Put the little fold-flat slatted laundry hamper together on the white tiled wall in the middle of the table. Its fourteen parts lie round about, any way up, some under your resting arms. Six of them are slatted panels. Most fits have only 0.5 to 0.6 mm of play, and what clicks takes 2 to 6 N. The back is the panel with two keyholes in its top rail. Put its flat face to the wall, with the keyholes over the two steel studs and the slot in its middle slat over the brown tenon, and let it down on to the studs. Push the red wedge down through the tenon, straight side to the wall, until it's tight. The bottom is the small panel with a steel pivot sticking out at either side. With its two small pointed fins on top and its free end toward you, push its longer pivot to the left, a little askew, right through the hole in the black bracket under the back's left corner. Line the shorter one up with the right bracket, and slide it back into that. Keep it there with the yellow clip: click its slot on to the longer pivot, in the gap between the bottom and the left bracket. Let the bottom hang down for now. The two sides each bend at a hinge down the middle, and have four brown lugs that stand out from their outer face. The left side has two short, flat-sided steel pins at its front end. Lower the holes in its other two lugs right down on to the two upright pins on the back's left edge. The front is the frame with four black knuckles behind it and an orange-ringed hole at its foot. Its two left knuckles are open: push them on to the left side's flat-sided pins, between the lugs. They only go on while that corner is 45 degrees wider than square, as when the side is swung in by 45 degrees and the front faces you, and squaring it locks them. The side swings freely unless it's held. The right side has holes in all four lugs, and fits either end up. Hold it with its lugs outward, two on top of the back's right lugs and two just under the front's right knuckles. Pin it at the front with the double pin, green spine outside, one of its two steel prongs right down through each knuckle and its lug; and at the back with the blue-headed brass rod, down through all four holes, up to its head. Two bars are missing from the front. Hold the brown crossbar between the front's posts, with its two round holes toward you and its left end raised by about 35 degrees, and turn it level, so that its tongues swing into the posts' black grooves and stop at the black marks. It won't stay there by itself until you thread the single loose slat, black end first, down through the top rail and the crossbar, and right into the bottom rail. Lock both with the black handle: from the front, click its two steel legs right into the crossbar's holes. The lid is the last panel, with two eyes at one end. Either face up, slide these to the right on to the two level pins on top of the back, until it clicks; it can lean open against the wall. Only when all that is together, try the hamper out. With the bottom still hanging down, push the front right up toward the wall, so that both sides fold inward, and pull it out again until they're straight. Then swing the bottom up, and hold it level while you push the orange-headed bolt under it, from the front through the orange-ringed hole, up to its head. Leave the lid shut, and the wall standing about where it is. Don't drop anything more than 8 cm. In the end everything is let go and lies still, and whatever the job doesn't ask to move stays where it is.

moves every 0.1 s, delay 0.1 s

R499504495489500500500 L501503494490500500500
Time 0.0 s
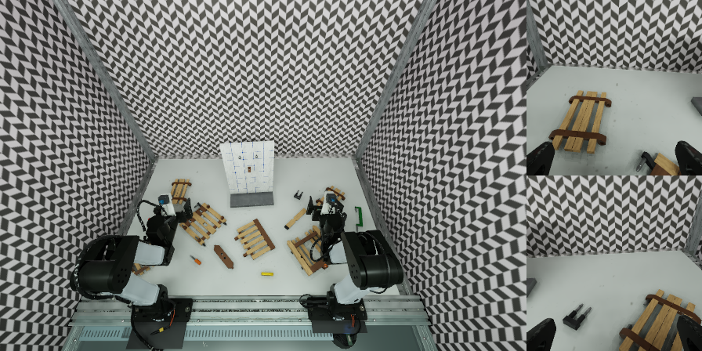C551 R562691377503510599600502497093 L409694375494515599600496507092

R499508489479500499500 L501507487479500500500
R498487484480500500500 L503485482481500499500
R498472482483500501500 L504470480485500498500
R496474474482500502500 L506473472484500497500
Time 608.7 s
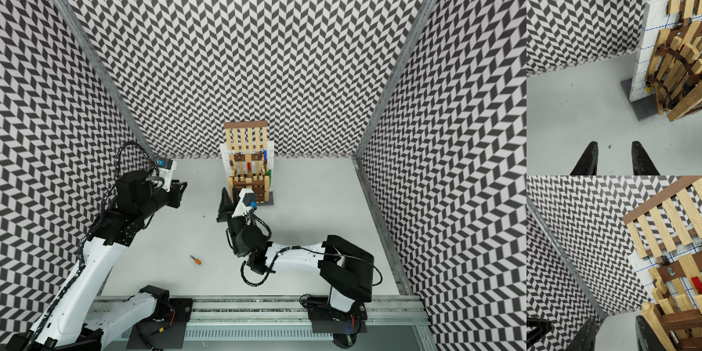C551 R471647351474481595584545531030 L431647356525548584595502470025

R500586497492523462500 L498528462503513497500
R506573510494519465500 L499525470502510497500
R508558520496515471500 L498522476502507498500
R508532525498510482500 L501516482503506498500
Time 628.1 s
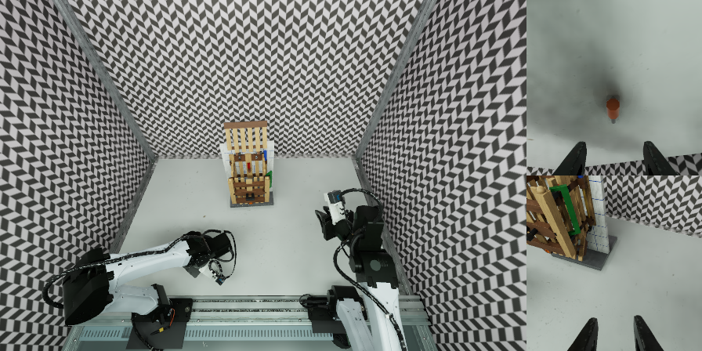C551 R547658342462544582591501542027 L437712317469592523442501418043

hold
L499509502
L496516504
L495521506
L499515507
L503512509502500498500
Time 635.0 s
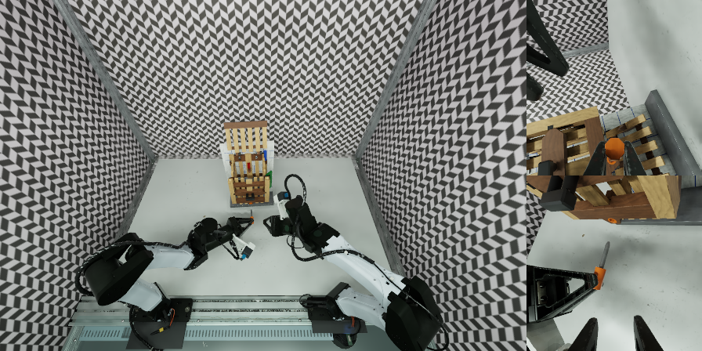C551 R503684345437561548577552537027 L489692350579522557473596499012

hold
hold
hold
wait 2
L500502500
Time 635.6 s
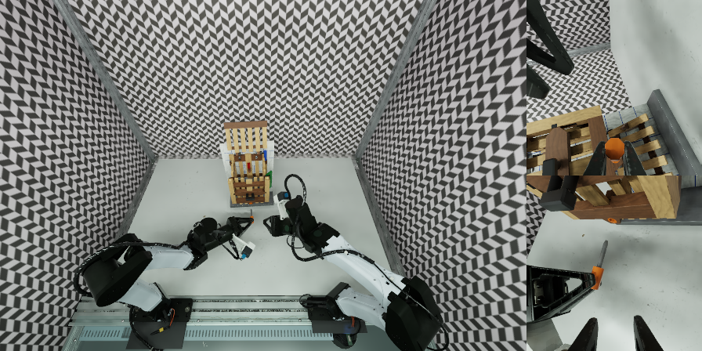C551 R503684345437561548577552537027 L489691350579522557474596500012

L500502500
hold
hold
hold
hold
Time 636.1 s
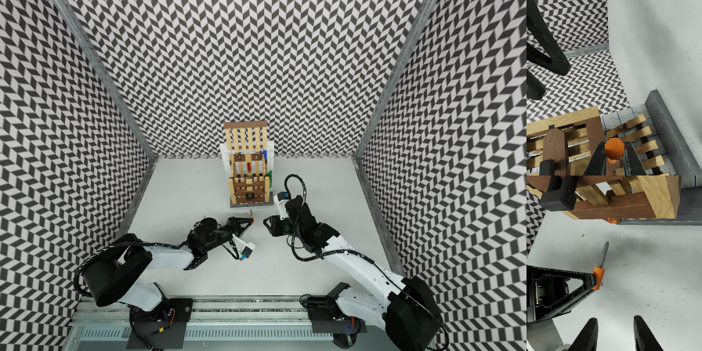C551 R503684345437561548577552537027 L489691350579523557473596499012

hold
R496478506503500509473
R492458512506500517473
R493427517511498528490
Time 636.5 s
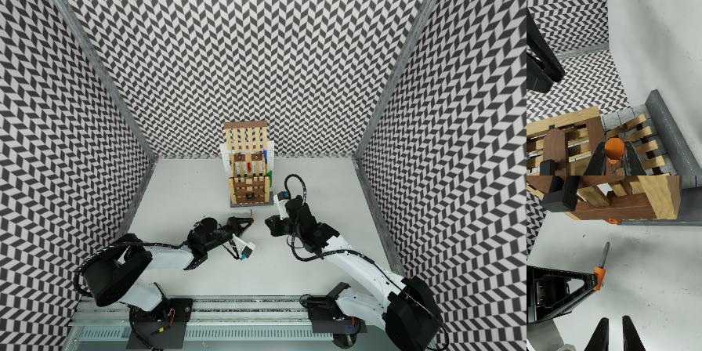C551 R503682345435558549576554537000 L489691350579523557473596499012

R494402520515497536500
R498384515519492540500
R500375507521486542500
R509387503518479539500
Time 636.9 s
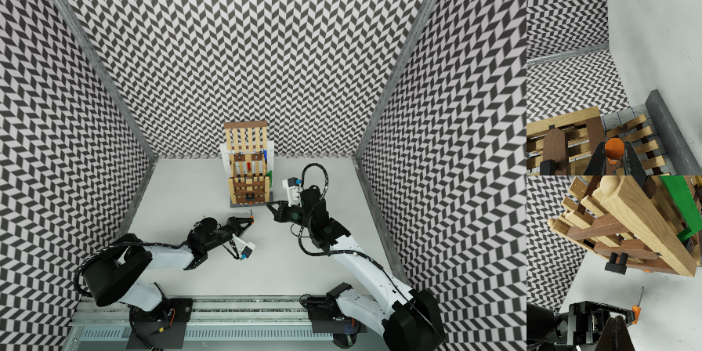C551 R505656353420526555554571545000 L489691350579523557473596499012

R516401502515474534500
R523448518504474525500
R525490531494474517500
R523527539486478510500
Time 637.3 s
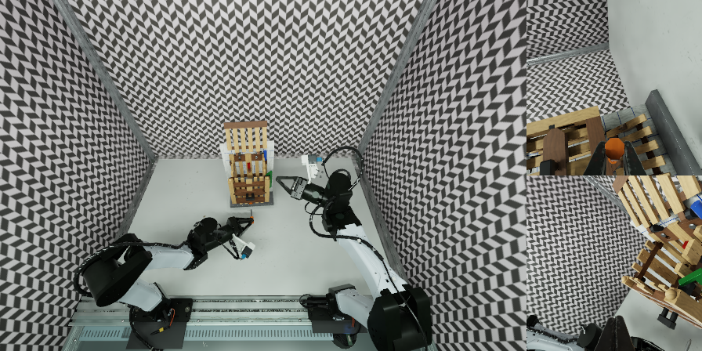C551 R514639364410497543523581554000 L489691350579523557473596499012

R520541539482482507500
R514543532484485506500
R512543530485488505500
R509551528484489505500
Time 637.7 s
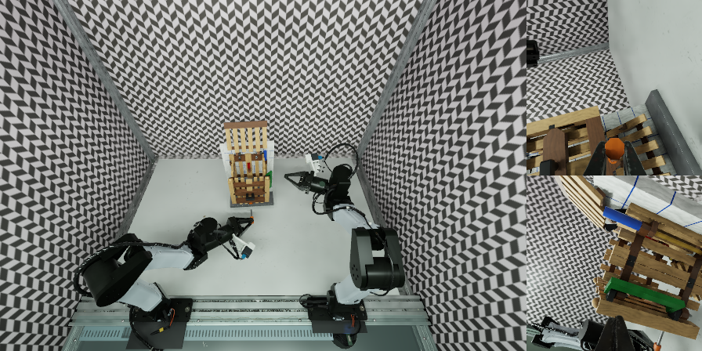C551 R520659378405499532511594533000 L489691350579523557473596499012

R509558530482491505500
R501567528481493505500
R494572527479494504500
R486567521482495503500
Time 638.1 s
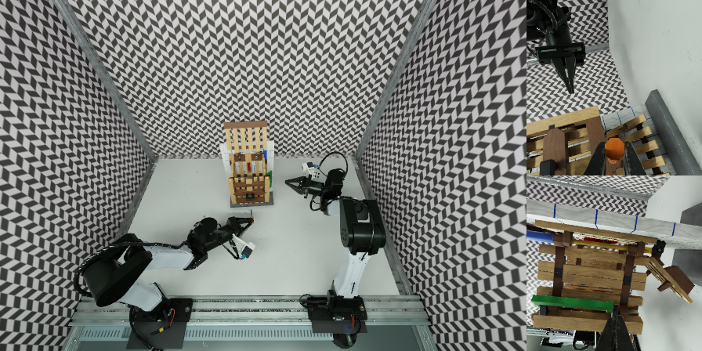C551 R522684388404502527504599509000 L489691350579523557473596499012

R481561518484495503500
R473546513489495502500
R470536511492496501500
R472523511495498501500
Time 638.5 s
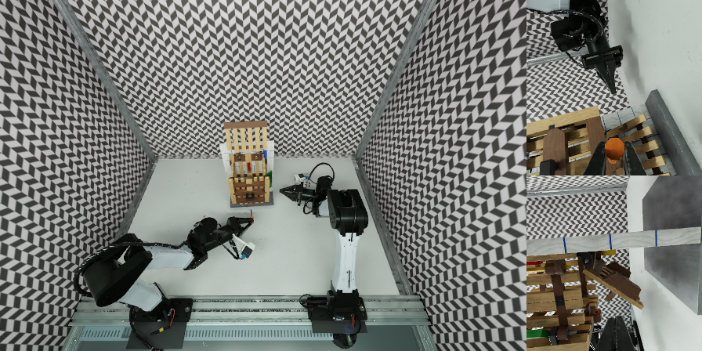C551 R515703391402504521502600492000 L489691350579523557473596499012

R474516512
R476512512
R477510511
R484507509
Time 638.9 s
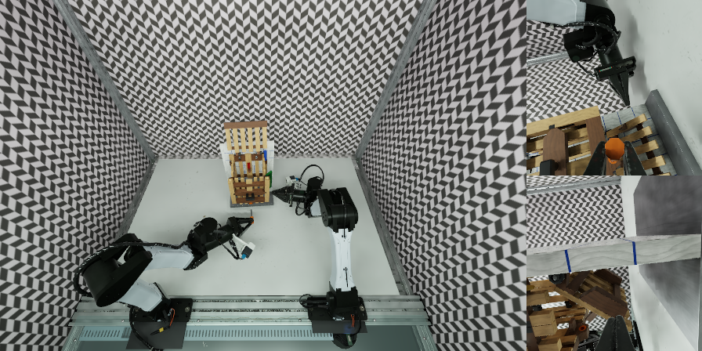C551 R507706393402504519502600490000 L489691350579523557473596499012

R491505508
R497505507
R499505506
R499506506
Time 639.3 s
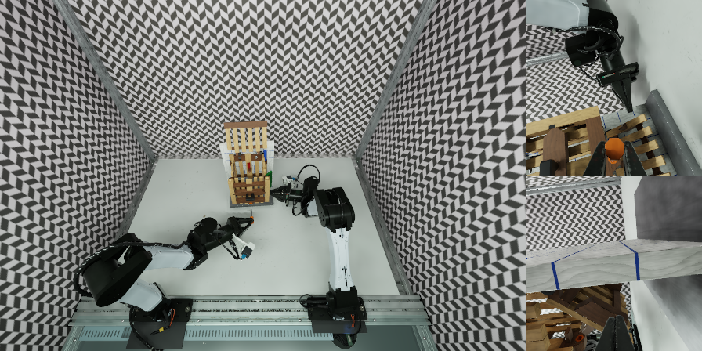C551 R505706394402504520502600491000 L489691350579523557473596499012

R499506505
R499505504
R500503501
hold
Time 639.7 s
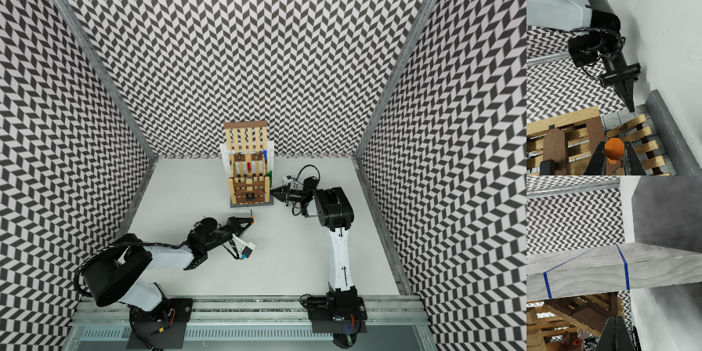C551 R505708395402504521502599490000 L489691350579523557473596499012

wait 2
R489500502
R478501504
R471501503
R470501500
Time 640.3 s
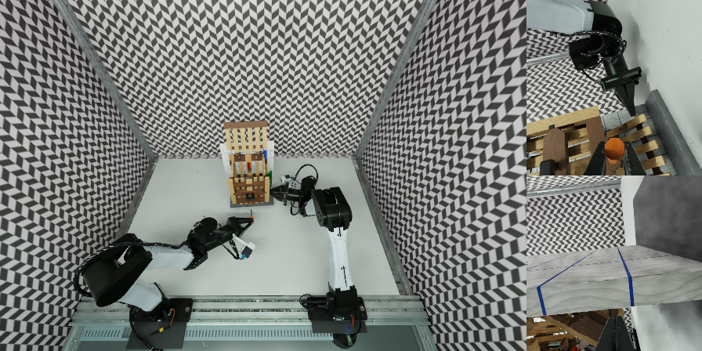C551 R499707396402504520502600492000 L489691350579523557473596499012

R483499492
R495497487
R502493481
R503484477
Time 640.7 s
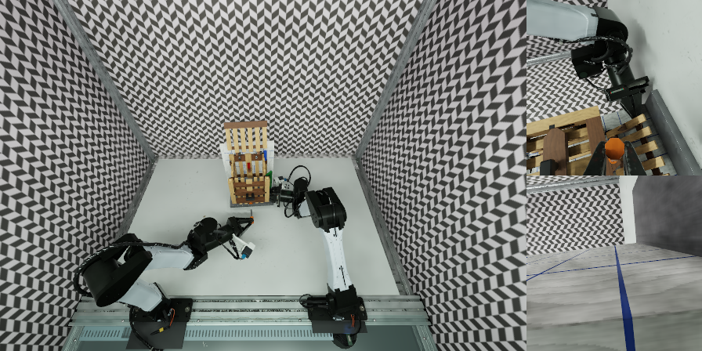C551 R495711392402506520503599487000 L489691350579523557473596499012

R501470480
R500462484505499501500
R500464488505500501500
R500465491506500501500
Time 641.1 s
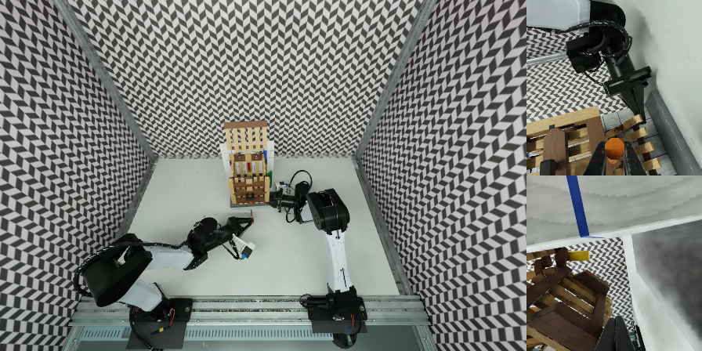C551 R496708386402507520504599485000 L489691350579523557473596499012

R500466493506500501500
R500469493505500501500
R500474493503500501500
R500477492
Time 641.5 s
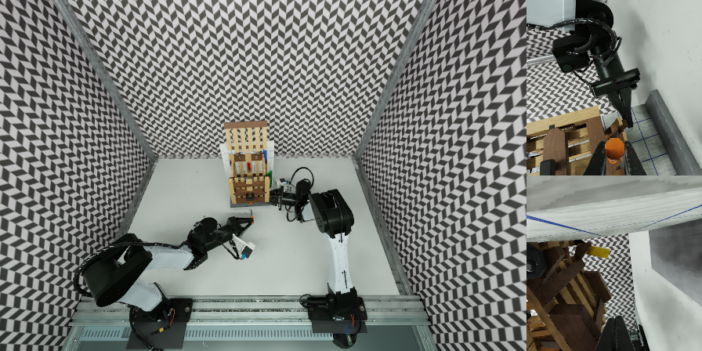C551 R496701386402505520503599489000 L489691350579523557473596499012

R500478492
R500478492502499500500
R499481492
R499485493
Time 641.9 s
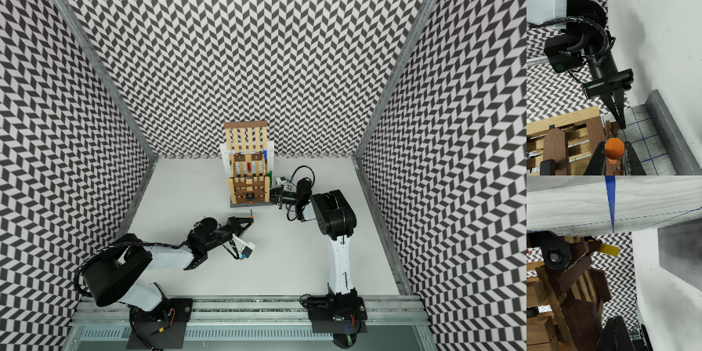C551 R496697385402504521502599490000 L489691350579523557473596499012

R499489493
R499490493
R499489493
R500489493
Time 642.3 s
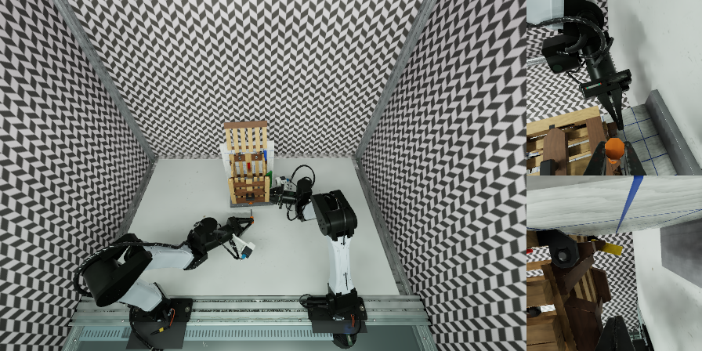C551 R496697385402505521502599489000 L489691350579523557473596499012

R500490495
R500493497
R500496499
R500496499
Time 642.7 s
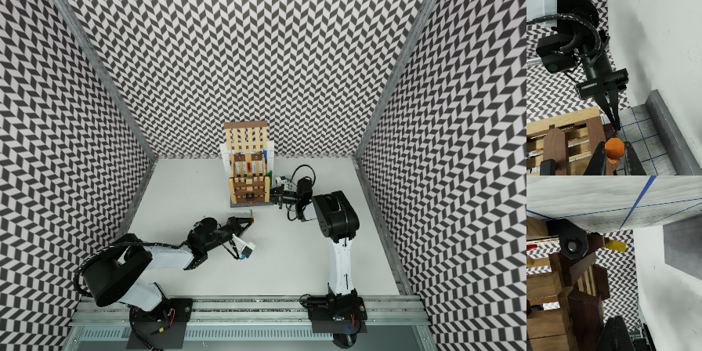C551 R496696384402505521503599489000 L489691350579523557473596499012

R500496499
R499496499
R499496499
R499496499
R499496499
R500497499
R499497500
R500497500
R500497500 L498499503501502499490
R499497500 L496499507501504499490
R499497500 L497499509501504499490
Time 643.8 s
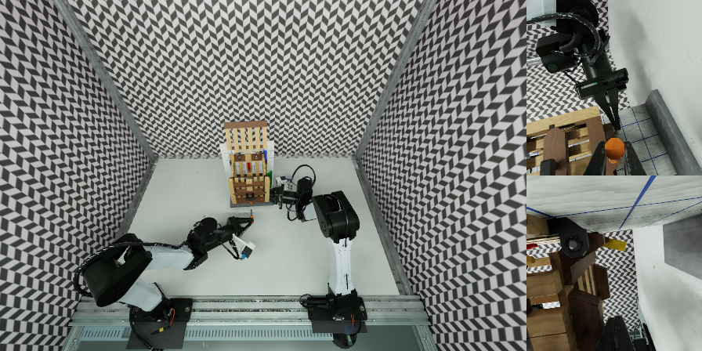C551 R496696384402505521503599490000 L489691351579522557474597499012

R500497500 L500500509501504500490
R499497500 L503504505501504501490
R499497500 L503508505500504502490
R500497500 L501509506499503502490
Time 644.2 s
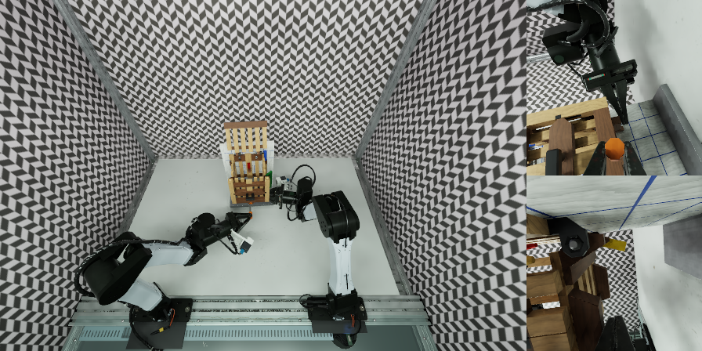C551 R496696384402505521503599490000 L488689354580519557476597501012

R500497500 L501508507499503502490
R500498500 L501508504499503502490
R500498500 L502511501499503502490
R500498500 L501513499498503503490
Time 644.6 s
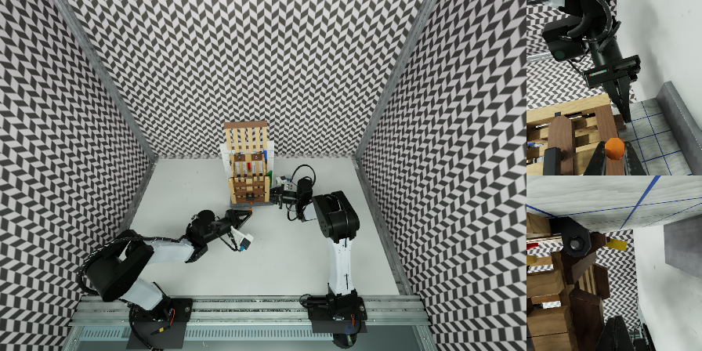C551 R496695384402505521503599490000 L488688356580518557476597502012

R500498500 L501512499498503503490
L501510499499502503490
L501510499499502503490
L501510499499502502490
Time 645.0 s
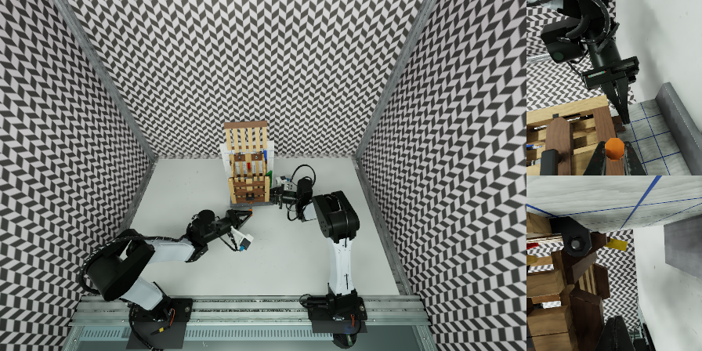C551 R496695384402505521503599490000 L488689356581519556476597502012

L500508499
L500504499
hold
hold
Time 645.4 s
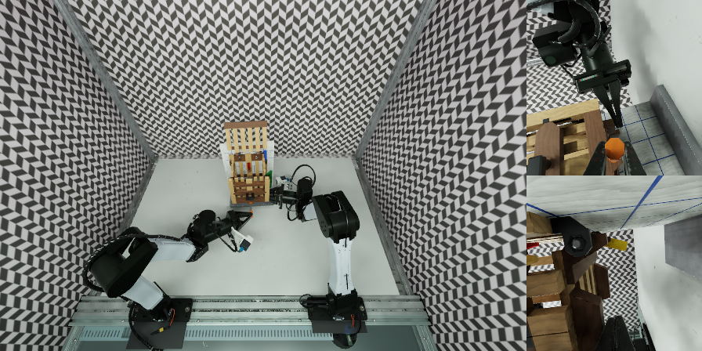C551 R496695384402505521503599490000 L488691356581521555474597501012

hold
L499499500
L499498501
L499498501
L499498501
hold
L500498501
L500498501
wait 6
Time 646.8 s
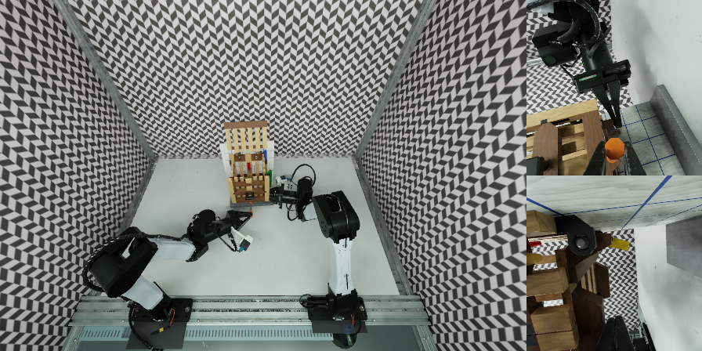C551 R496695384402504520503600491000 L488690356581521555474597501012

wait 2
L500499497
L502498495499498500490
L502498493
L500499498
L498501501498497500490
L497504503498497500490
L498503502498498500490
